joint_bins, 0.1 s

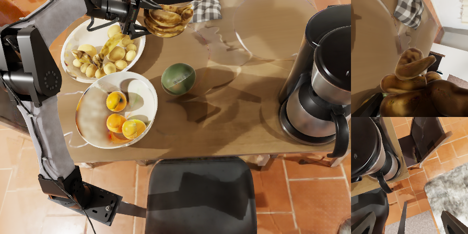R joints -12 77 100 -83 -5 -12, 282 -354 324, 49 0 -87, 2 -100 1, 92. L joints 10 129 111 -41 48 -47, 544 276 153, 45 -68 -58, 45 -40 80, 77. Camera 45 -75 689, 35 29 -89, 33 -93 -17

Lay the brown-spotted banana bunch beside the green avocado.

128 128 128 128 128 128 255 125 127 121 136 128 125 206
